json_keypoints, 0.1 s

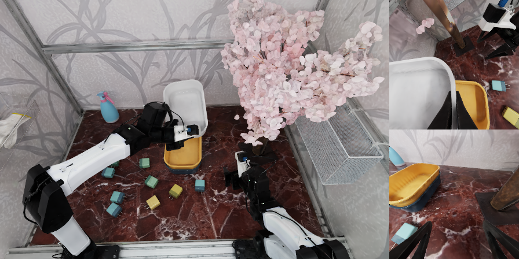R 291 -239 111, 88 22 -43, 25 -97 2, 93. L 349 -58 253, 37 -73 -58, -87 -7 -48, 5. Camera -122 -76 873, 63 0 -78, -3 -100 -2
{"right": {"points": [186.0, -265.4, 161.6, 277.2, -184.4, 109.7, 305.5, -293.4, 111.4]}, "left": {"points": [304.5, 29.4, 322.1, 338.3, -58.6, 246.7, 360.4, -56.9, 258.9]}}

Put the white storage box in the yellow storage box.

{"right": {"points": [185.9, -265.4, 161.4, 277.1, -184.4, 109.5, 305.4, -293.4, 111.2]}, "left": {"points": [288.6, 62.6, 280.1, 309.1, -19.5, 194.4, 327.8, -19.8, 201.6]}}
